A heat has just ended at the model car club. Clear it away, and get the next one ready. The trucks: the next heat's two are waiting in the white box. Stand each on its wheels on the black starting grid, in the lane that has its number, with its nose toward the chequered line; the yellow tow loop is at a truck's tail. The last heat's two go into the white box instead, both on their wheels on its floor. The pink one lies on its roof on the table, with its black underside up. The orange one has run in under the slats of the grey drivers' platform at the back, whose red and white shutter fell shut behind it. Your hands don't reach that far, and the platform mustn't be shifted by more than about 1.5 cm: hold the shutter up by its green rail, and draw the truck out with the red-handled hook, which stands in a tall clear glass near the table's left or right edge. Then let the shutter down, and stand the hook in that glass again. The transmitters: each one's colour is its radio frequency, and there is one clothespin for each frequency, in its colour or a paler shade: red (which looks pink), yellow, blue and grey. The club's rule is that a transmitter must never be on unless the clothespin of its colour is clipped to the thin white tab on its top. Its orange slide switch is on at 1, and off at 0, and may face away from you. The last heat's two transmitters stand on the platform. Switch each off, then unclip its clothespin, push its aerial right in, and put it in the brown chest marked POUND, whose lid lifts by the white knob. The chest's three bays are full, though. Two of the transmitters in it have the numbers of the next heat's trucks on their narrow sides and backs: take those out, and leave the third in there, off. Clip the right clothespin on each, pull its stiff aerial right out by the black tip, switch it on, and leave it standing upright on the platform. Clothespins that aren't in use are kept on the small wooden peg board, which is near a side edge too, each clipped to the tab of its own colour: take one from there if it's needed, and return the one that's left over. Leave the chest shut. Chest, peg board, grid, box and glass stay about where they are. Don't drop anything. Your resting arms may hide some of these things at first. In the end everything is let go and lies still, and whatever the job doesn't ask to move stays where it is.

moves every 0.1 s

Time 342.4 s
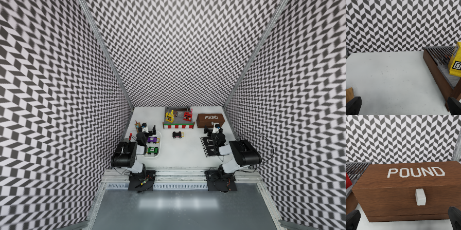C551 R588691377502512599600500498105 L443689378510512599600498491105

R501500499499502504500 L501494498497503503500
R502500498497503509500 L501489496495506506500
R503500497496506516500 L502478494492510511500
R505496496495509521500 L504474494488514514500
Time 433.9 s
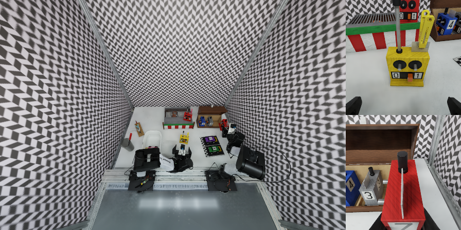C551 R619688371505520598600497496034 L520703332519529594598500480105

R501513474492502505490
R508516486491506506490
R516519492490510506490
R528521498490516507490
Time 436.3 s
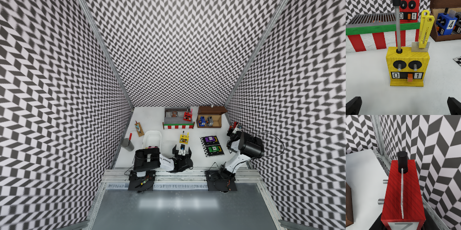C551 R647703375548528583587498451034 L520703332519529594598500480105

R499509500498501503490
R499509500498501503490
R499509500498501503490
R499508500
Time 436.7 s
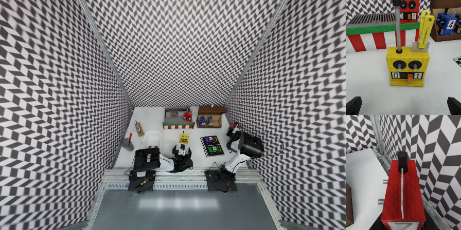C551 R647704375548528583587499450034 L520703332519529594598500480105

R500506499
R500504499
R500504499
R500503499
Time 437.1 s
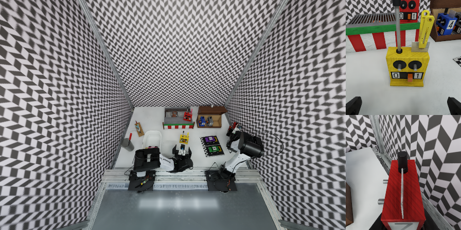C551 R647705375548530583586500450034 L520703332519529594598500480105

R500502499
hold
hold
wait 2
R500501500 L497497500500505500500
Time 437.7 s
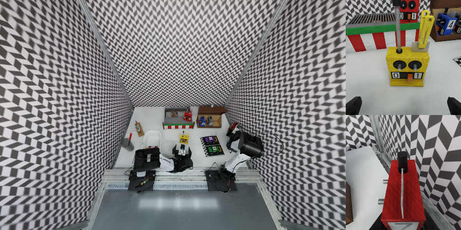C551 R647705375548530582586500450034 L520703332519529594598500480105

R500503500 L493494500500509501500
R500506500 L488489500500516501500
R500507501501499499490 L489484501499522501500
R500505502 L491481501500526501500
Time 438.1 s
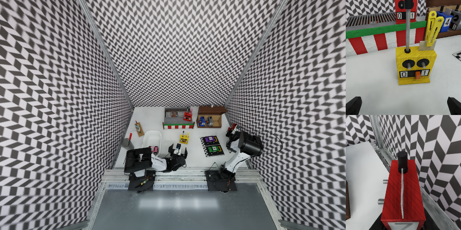C551 R647709374547533582586500450034 L512701333530530590595501468105

R500502502503499498490 L495480499500529501500
R500499502504499498490 L498481497500531502500
R500501501503499498490 L499484496500532503500
R500502501 L500488496500533505500
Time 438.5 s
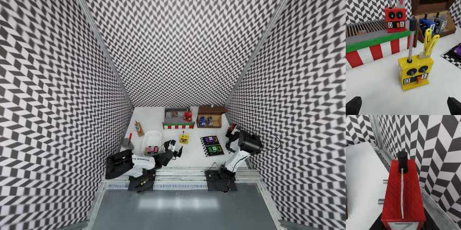C551 R647710375548531582586500450034 L506693335551529581585498448105

R499504500 L501496494500535507500
R499503500 L502504493499536509500
R499503499 L504508492499537509500
R499503499 L507510491498538508492
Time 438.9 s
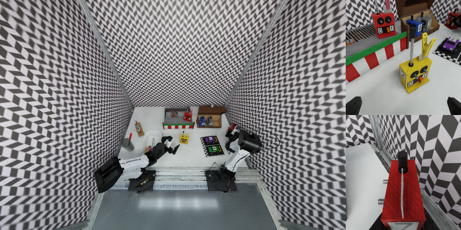C551 R647710375548529583586500450034 L502691340567531568571502429103

R499503499 L509509491498539507492
R498503499 L514505494499539504491
R498503499 L517500498500539502495
R499503499499499500531 L519500502500539500491
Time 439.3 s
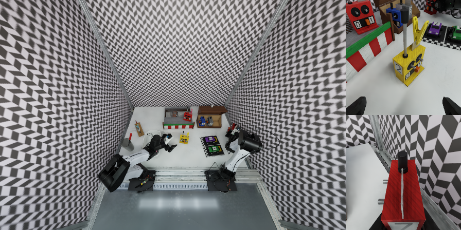C551 R647710375548529583586500450035 L501696343580539545548502412092

R499503499499499500531 L518500504501538500493
R499503498499499500528 L518503506501538499490
R498505498 L517505506501537499493
R491501486497499501500 L514508506500535498489
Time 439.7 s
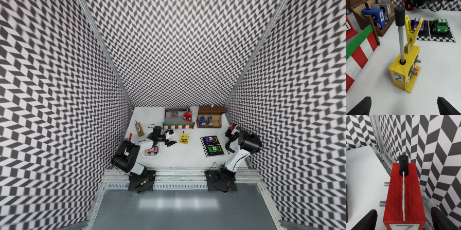C551 R647710376548527583587500450064 L505698350589541520520503402078

R484497473497500501500 L512509504500533498493
R483494470 L509507498499527498500
R481484470499497500500 L507507497498524498493
R479482471499494500500 L506508497496523499493
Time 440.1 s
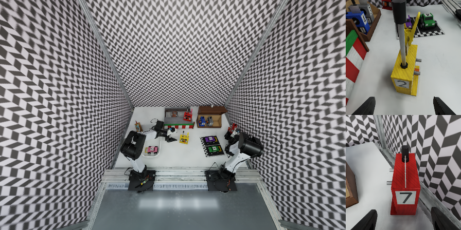C551 R641707367546529584588500452064 L508700355590543499497505400069

R475485468498492500500 L505509501495522499500
R470489468496488501500 L502506497495517498500
R466494470494484501500 L499504488494511497500
R464498472492482502500 L499501484494507497500
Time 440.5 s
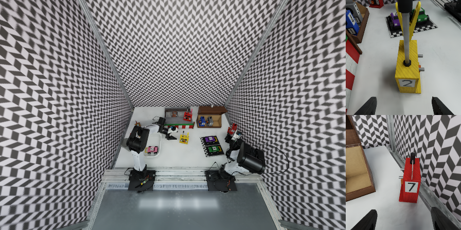C551 R634698358538525589592498461064 L509703357589545487483505402067

R458504475491479503500 L501499488494505496500
R452511477488477504500 L501499491495504496500
R457520481487480505500 L502498493495503496500
R454523482486479506500 L502499495495502497500
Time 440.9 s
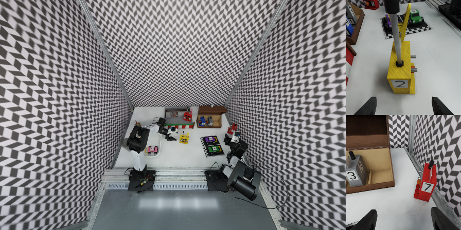C551 R624693354522526594598494479064 L509703355589543484481503402067

R451527483485477507500 L502499498497501498500
R460525485487481506500 L501498500
R457522487489480505500 L501498502
R453521488489478505500 L500499502
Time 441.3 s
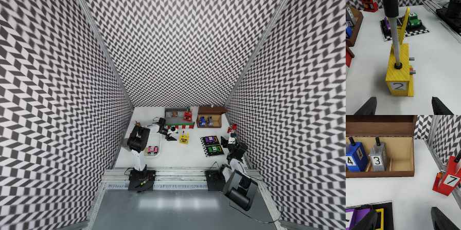C551 R613696351504534594600495498064 L509702355590541482480502402067

R461516491491482504500
R458512491492480503500
R455510491492478503500
R463505493494482502500
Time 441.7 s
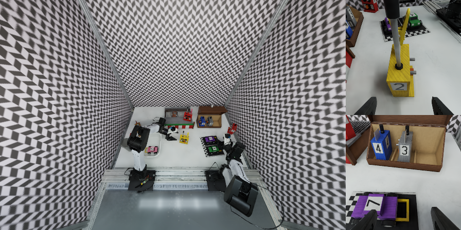C551 R601699349485540591598497518064 L509702355590541482480502402067

R461501493495481501500
R459501492494479501500
R465501493495482501500
R463501492495481502500
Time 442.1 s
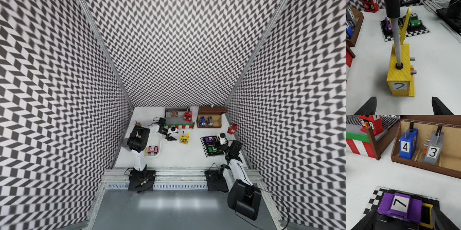C551 R591699348468542585593498536064 L509702355590541482480502402067

R459502491494479502500
R465501492495483502500
R464500492495482501500
R461501491495480501500
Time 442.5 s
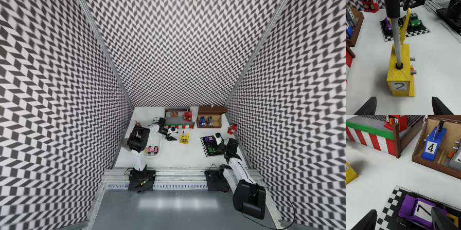C551 R580700347453546576585500553064 L509702355590541482480502402067

R467500492495483501500
R465499492496482501500
R462499492495480501500
R467500492496483502500
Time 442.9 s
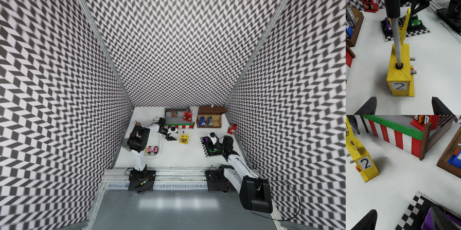C551 R569701346439549563573503568064 L509702355590541482480502402067

R467502495496482502507
R464504497497481501507
R467502499498483501500
R468504505500483501515
